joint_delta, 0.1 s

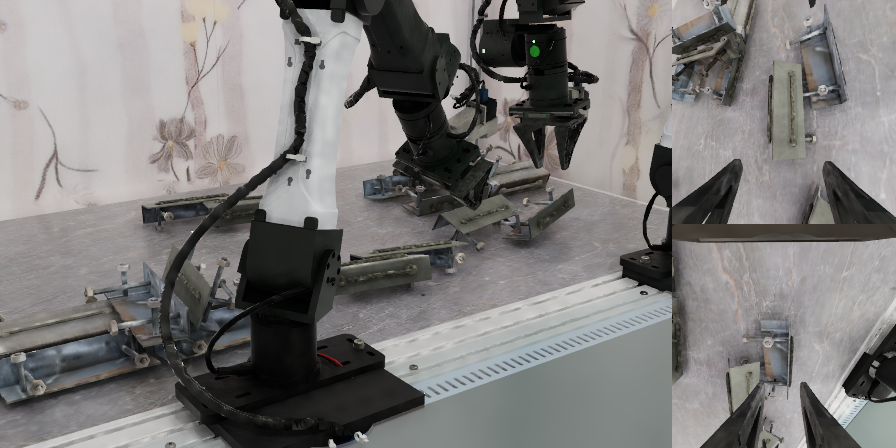R joints 13 85 61 -70 5 82, 225 -278 112, -6 -11 -99, -94 -32 9, 38. L joints -59 106 67 -12 7 24, 241 -99 89, 26 -58 -78, -97 -18 -19, 80. Camera -628 649 401, 80 -51 -30, -54 -84 0

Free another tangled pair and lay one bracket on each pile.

R498508482498493507499 L488513491549489480501
